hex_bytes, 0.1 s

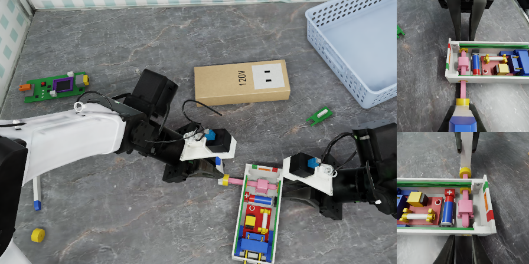R 110 686 235, -81 56 16, 18 -1 98, 20. L -26 648 268, 73 67 -14, -19 0 -98, 16. Camera 713, -8 88 47, 100 9 0

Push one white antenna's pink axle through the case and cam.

80C80180080A80E7FEC30816804805800815808E60
